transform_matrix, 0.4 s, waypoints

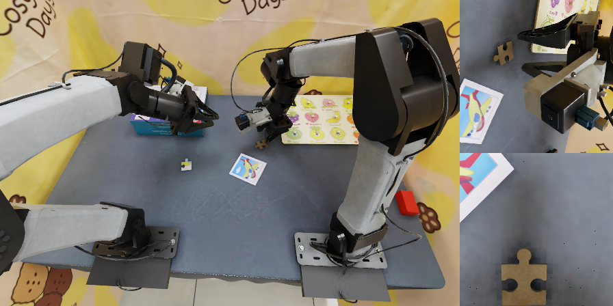R 315 -77 45, -8 21 -97, 90 43 2, 47. L 262 69 168, 25 -79 -57, 18 -54 82, 23. Camera -88 3 558, 54 4 -84, 5 -100 -1
right matrix: -0.425 0.901 -0.083 0.315 0.876 0.433 0.213 -0.077 0.228 0.018 -0.973 0.045; gripper: 0.047
left matrix: 0.953 0.178 0.245 0.262 0.303 -0.540 -0.785 0.069 -0.007 0.823 -0.568 0.168; gripper: 0.023

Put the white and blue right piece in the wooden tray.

right matrix: -0.405 0.910 -0.089 0.308 0.894 0.414 0.169 -0.082 0.191 -0.011 -0.982 0.021; gripper: 0.046
left matrix: 0.953 0.178 0.245 0.262 0.303 -0.540 -0.785 0.069 -0.008 0.823 -0.569 0.167; gripper: 0.024
